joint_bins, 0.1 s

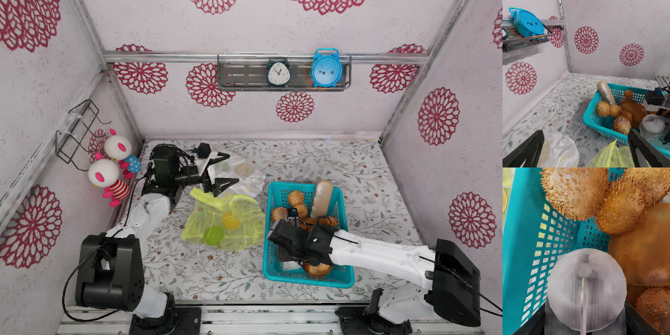R joints 61 84 55 -46 17 54, 188 -67 99, 41 7 -91, 10 -99 -4, 62. L joints -5 86 55 15 66 16, 363 120 281, 31 -94 -11, -95 -31 -6, 91. Camera -127 61 885, 63 -1 -78, -1 -100 0

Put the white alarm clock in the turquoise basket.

128 128 127 128 128 128 60 128 128 128 128 128 128 254
